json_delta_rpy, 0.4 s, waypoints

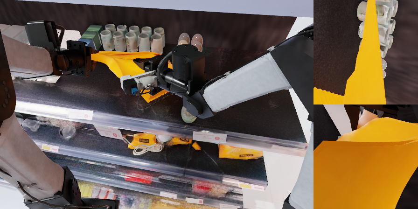R 364 126 185, 59 80 -12, 24 -2 97, 35. L 444 281 162, 83 -32 -45, 46 -6 89, 28. Camera -95 29 549, 65 6 -76, 7 -100 -2

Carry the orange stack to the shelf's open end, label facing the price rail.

{"right": {"position": {"x": -5.6, "y": -1.0, "z": 21.0}, "rotation": {"roll": 3.3, "pitch": -0.4, "yaw": 1.7}, "grip": 0.00}, "left": {"position": {"x": -1.6, "y": -1.4, "z": 28.8}, "rotation": {"roll": 1.8, "pitch": -4.5, "yaw": 0.0}, "grip": 0.00}}
